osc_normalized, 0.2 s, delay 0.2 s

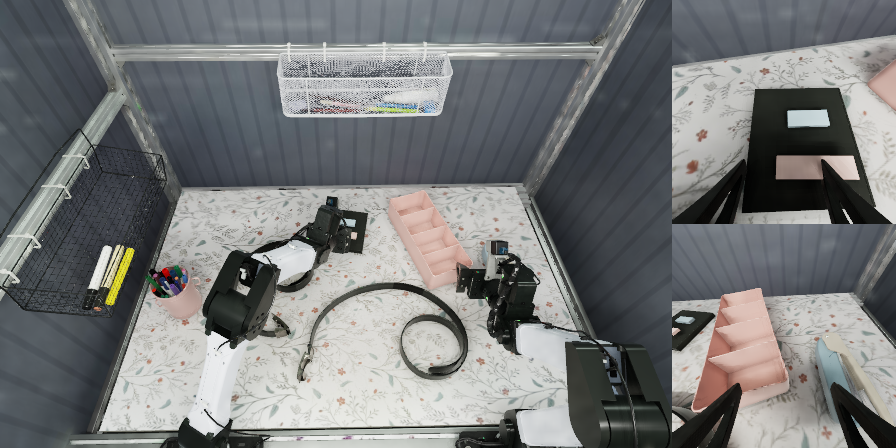R 384 -308 97, 91 3 -42, 1 -100 -4, 94. L 541 56 39, 74 -16 -66, -21 -98 1, 75. Camera -111 44 898, 62 0 -78, -1 -100 -1

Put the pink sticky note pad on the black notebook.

[0.000, 0.000, 0.000, 0.000, 0.000, 0.000, -1.00, 0.000, 0.000, 0.000, 0.003, -0.003, 0.003, -0.36]
